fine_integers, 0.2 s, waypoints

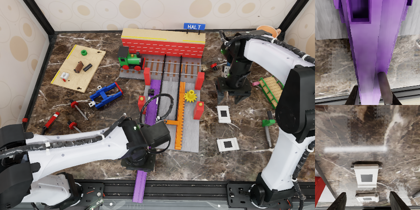R 320 -239 66, -29 0 -96, -2 -100 0, 61. L 88 76 26, -19 -3 -98, -12 -99 5, 34. Camera -3 5 702, 43 3 -90, 1 -100 -3
32029,-23885,6591,-31062,282,4640,6144,8836,7643,2590,30786,-1996,-2907,3393

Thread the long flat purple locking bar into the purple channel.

32020,-23888,6582,-31053,288,4663,6232,9024,7375,3002,30721,-1679,-3014,3036
